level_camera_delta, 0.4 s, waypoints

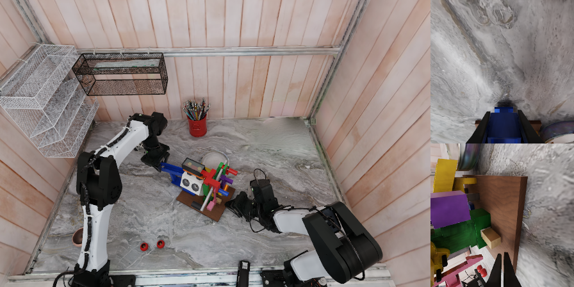R 46 824 373, -71 59 40, 52 81 -28, 1. L -228 790 523, 8 100 -5, 50 0 87, 29. Camera 858, 0 77 63, 100 1 0

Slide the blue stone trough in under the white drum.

R500500500500499500499 L508503497501498500485
